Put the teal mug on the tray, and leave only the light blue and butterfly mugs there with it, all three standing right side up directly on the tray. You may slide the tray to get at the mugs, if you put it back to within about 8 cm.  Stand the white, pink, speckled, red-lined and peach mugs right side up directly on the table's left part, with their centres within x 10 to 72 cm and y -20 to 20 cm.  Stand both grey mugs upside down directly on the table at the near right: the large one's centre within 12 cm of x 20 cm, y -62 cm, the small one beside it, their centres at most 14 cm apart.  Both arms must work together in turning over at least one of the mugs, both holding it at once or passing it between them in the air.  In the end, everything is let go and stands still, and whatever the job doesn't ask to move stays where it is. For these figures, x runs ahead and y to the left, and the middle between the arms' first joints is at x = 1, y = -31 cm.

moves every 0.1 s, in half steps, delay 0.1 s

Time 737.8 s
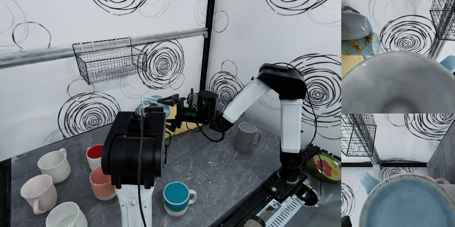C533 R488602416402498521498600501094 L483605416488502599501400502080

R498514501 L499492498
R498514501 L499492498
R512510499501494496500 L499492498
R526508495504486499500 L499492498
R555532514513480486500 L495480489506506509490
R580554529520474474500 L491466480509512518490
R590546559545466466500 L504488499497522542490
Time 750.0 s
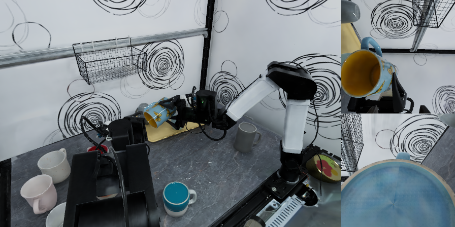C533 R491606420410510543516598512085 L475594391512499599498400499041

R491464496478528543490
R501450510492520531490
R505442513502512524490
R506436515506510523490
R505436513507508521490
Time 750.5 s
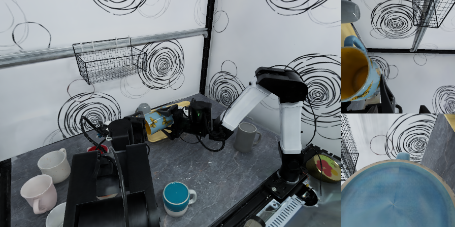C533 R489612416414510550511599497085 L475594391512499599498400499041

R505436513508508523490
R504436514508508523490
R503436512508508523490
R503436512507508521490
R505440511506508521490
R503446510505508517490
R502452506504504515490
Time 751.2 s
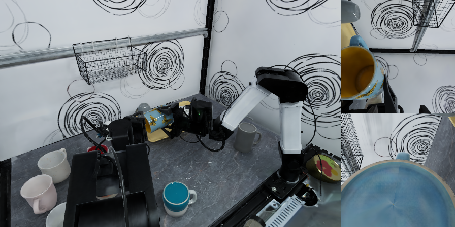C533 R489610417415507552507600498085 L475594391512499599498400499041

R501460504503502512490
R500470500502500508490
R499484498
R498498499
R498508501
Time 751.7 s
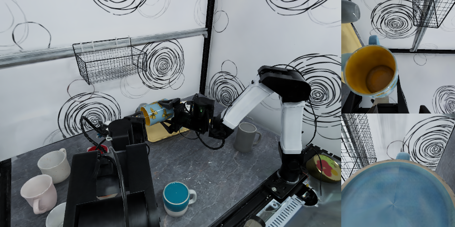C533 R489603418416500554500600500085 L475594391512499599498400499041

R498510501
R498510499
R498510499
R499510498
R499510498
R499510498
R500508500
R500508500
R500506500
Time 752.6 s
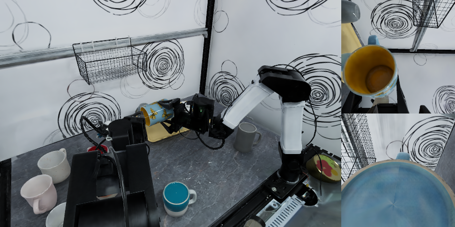C533 R489604418416501554501600500085 L475594391512499599498400499041

hold
hold
L497492519506496500500
L491482537511492501500
L495484567511492501500
L498472589513494503500
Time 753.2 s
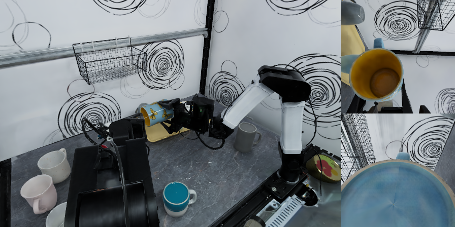C533 R489604418416501554501600500085 L474597393510501599497400501041

L508478595507498502500
L513496588498498501500
L512496569
L513494557498500501500
L512484530504502501500
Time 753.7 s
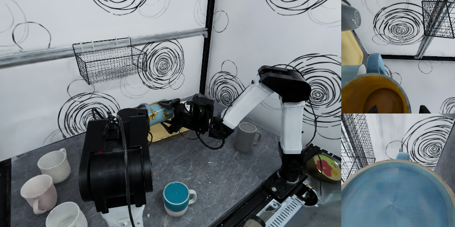C533 R489604418416501554501600500085 L475598409509501600497400502041

L511474512509504502500
L511474503509504502460
L511476503509504502460
L509478504506504500482
R499496498 L513482503504504501490
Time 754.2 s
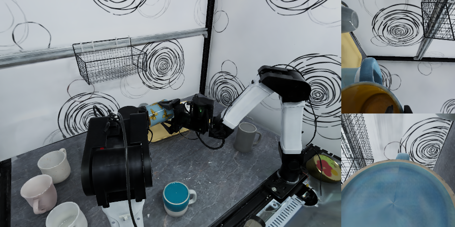C533 R489605418416502554502600500085 L474597411509500600497400501010

R499496498 L513482503504504501490
R499496498 L513482503504504501490
R499496498501500504514 L513482503504504501490
R499496498501500502510 L513482503504504501490
R499496498501500502510 L511484503504504501490
R499504498 L513484503504504501490
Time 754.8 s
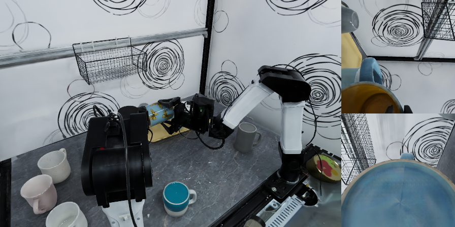C533 R489603418416500554500600500094 L474597412508501600498400501010

R499506498 L511486501504504501490
R498508499 L511486501504504499490
R508506498500492500500 L504502484496510507490
R518504499501486502500 L498518469488516516490
R549534520506484482500 L493522465478520541490
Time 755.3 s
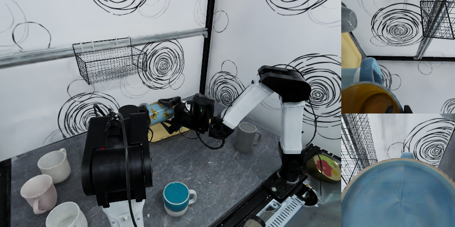C533 R490603418416499554500600500094 L475597412510501600500400501010

R576558544509486463500 L487524464469524562490
R586540585529496439492 L483524467462524582490
R578516602547498419492 L467526469457520596490
R553504592555496411495 L454528473453510605491
R530522577555492401500 L447528472452506610491
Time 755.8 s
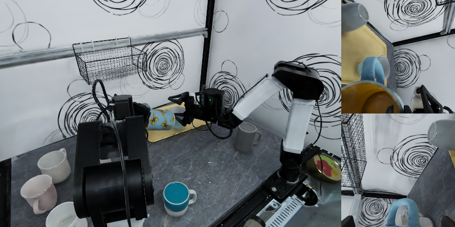C533 R501601431414508551519597516087 L477598408522526594539409516010

R505582565549498386500 L448520476453508612491
R493628562544506375500 L447516479455512613491
R476642558544508375500 L456506482456516611491
R471646557546510374500 L457506484456518609491
R465636546545506379500 L458510490457514598491
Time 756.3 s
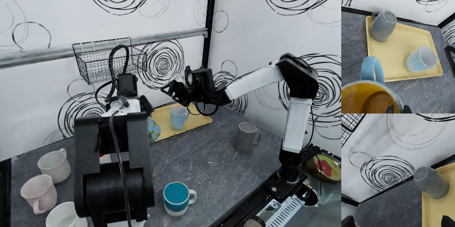C533 R495599446424526559559564548087 L474598406506557582585455525010

R462624545546504385500 L459508492463510588491
R465628540541504396500 L462504497476504566491
R471638532535504406500 L464498503485500547491
R489634520520506425500 L462492506496494526491
R499616511510506442500 L463486508504490514491
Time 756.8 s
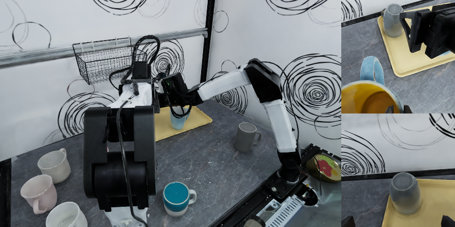C533 R479612453439539569578513561087 L476597407492569572598493517010

R514578507499506465500 L462486506506490509491
R520548505495506481500 L462486506506490509491
R523542502492506486500 L462486506506490509491
R523542502492506486500 L464486505506490509491
R525544502492506486500 L464486505506490509491
R525544502492506486500 L469486506506490509491
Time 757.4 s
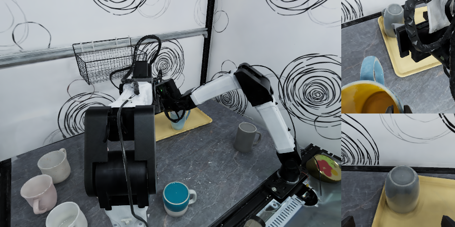C533 R477617454443542571579502562087 L476597407492569572598494517010

R525544502492506484500 L470488506506492507491
R525544502492504484500 L476490504503494505491
R523542500492504486500 L486492502503496503491
R518536499495504487500 L496494501
R515530500496504491500 L502496501
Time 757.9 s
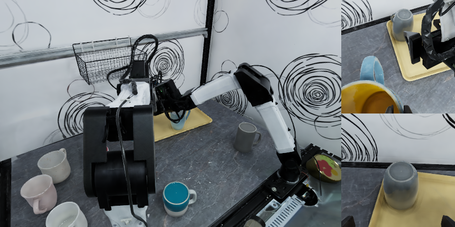C533 R478620454445545570579501561087 L472596408487567573598497521010

R511520501497502495500 L504498501
R504514501 L504498501
R502510501 L504498499
R501504502 L504498499
hold
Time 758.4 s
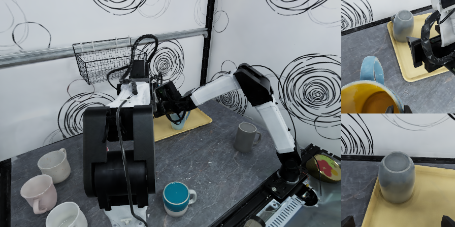C533 R480622453447548570580499560087 L472596408486567573598497521010

hold
hold
hold
R496498501
R496496501
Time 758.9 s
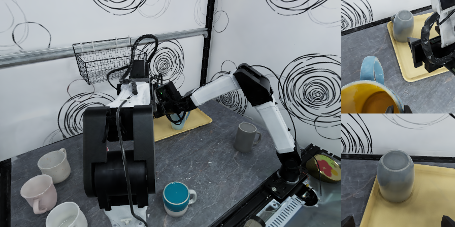C533 R480623454448548570580499560087 L472596408486567573598497521010

R496496501
R496494501
R496494499
R498494499
R498494499
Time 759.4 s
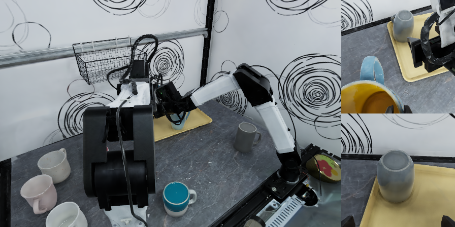C533 R480623454448548570580499560087 L472596408486567573598497521010

R498496499
hold
R487512507499496496500
R477528516497490490500
R462542537497490490500
R454550553497492490500
R452550562497494490500
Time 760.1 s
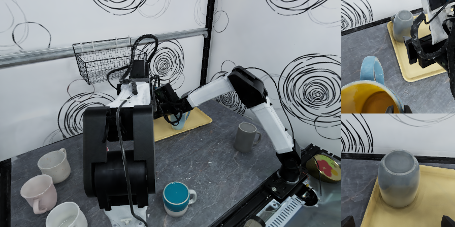C533 R476628457447549569579499562087 L472596408486567573598497521010

R452546562500496492500
R456538555500496492500
R461532549500496494500
R470522537
R477512529501498496500
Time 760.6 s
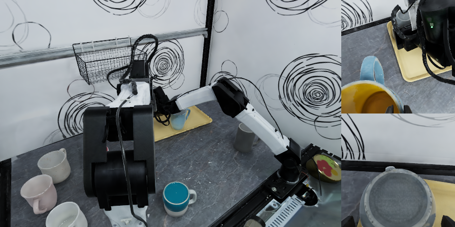C533 R466637470447550569579499562087 L472596408486567573598497521010

R488496516502502499500
R493482506503504503500
R498482501
R500482500
R500482500
R498482501
R498482501502504501460
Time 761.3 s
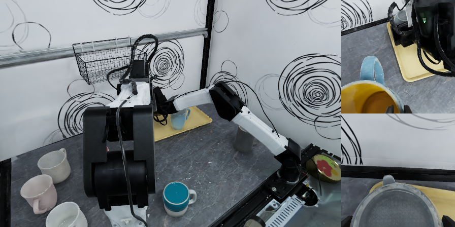C533 R464638473447549569579499562087 L472596408487567573598497521010

R498482499502504501460
R500482500502502501460
R501482504502502501460
R501484502502502501460
R502450501
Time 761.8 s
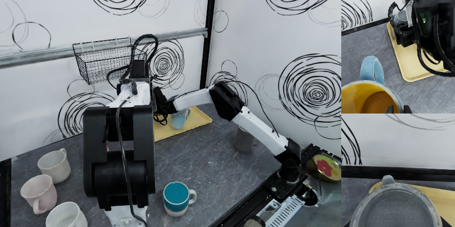C533 R465638474447549569579499561073 L472596408487567573598497521010

R507418502504504501490
R526400481503508503490
R543380460503510505490
R563340432508514516490
R567300416516514531490
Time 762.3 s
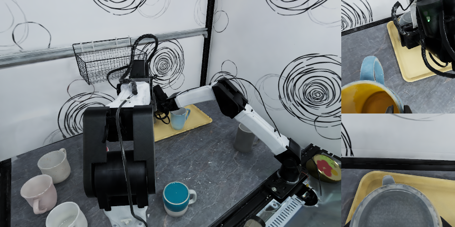C533 R471636470455556570582495557073 L472596408487567573598497521010

R581308400518518537490
R593328397518524537490
R617384393515530525490
R635434390509534512490
R645464390506536507490
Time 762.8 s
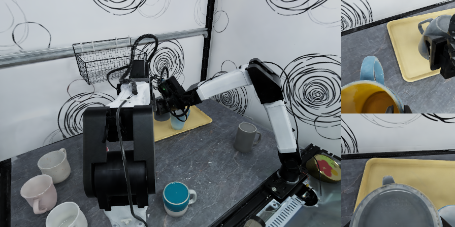C533 R492616448460551576588496548073 L472596408487567573598497521010

R648472393506536507490
R653468396508540506490
R658466399510542508490
R662470402512542507490 L512498522504506501491
R674478405512544505490 L524494543509510502491
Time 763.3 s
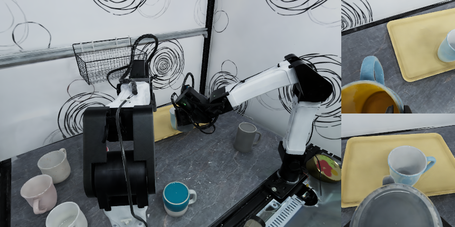C533 R518612423474550582594496533073 L472596408487567573598497521010

R673488420512542505490 L542504574507518502491
R669494433514542505490 L560524602505526503491
R665518474513544503490 L579570620492534502491
R660536510515548500490 L585608618480538501491
R628558541512540497490 L586612622480536501491
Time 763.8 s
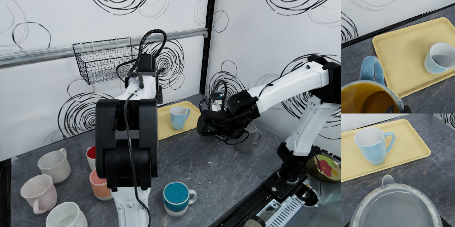C533 R542613406486550586599505513073 L481594422495563577599496510010

R595566556510530497490 L582604623482534503491
R562574548509518496490 L569586612490526503491
R542580533508510492490 L557576601499522502491
R524568514510502489490 L530582569502512501491
R519558508509500487490 L509592549507504502491
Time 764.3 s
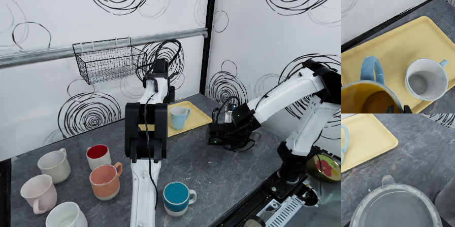C533 R556628413501550586600507495073 L494606447507565576600496494010

R520542505509500487490 L494586526502498501491
R520536507510500489490 L492576519502496501491
R529534507509500485490 L493572514
R535532507508500481490 L495578514501496502491
R533514506508500481490 L496582509497496503491
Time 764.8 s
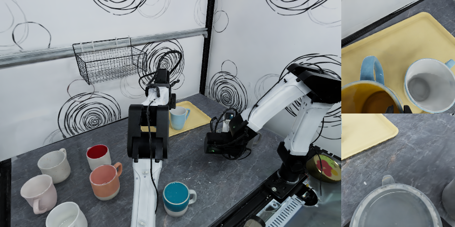C533 R556637413501550586600507495073 L495616450508564576600496493010

R528500505508500481490 L496580507494498502491
R528496505508500481490 L495562505
R528496505508500481490 L496552501494498502491
R528496505508500481517 L498554501492498502521
R528496505508500481517 L498554501492498502521
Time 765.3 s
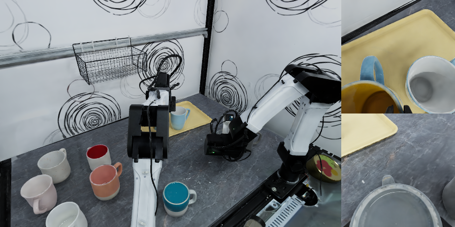C533 R556638413501550586600507495073 L495619450507564577600497493011

R526496506508500483516 L498554499492498502517
R521502503503500487500 L496562493488498501500
R516508500499500490500 L497566490486498502500
R514510496498500492500 L497568488484500502500
R520500489494502491500 L498576478475500500500
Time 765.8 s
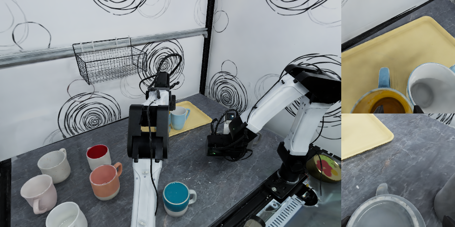C533 R558636414504546589600502495089 L494617451506561579600497494029

R530488480489506490500 L499580471468500502500
R522456467489502488500 L505514466474504503500
R505428455486498493500 L510434466486510504500
R460400467475478517460 L518402425490516503540
R432390485463460534460 L527404383490520503540
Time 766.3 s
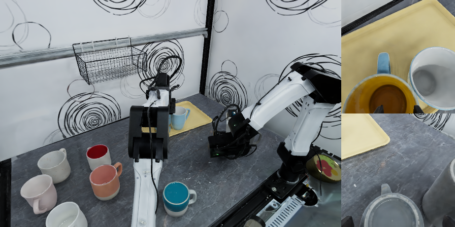C533 R559628410504547588600497496080 L494620448506569572600498494038

R414400496454442555469 L529416348495520503540
R389414496450426569490 L532414345505520503526
R368432487452418577495 L532440345507520502517
R354438478453412582500 L530468345504520501500
R343440475452410587500 L523498341499516502500
